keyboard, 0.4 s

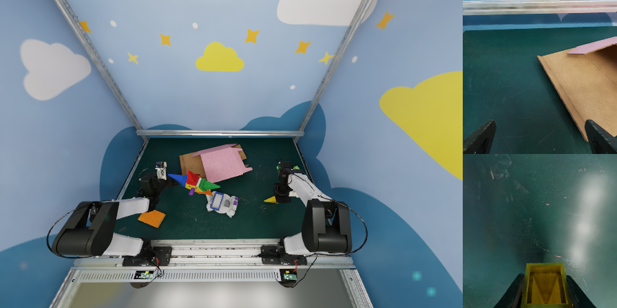R 265 752 302, 3 100 0, 5 0 -100, 38. L -347 722 438, 4 44 90, 100 -2 -4, 92. Camera 800, 1 78 63, 100 -2 0

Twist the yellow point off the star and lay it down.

R> d12 f9 s6 e7 x6
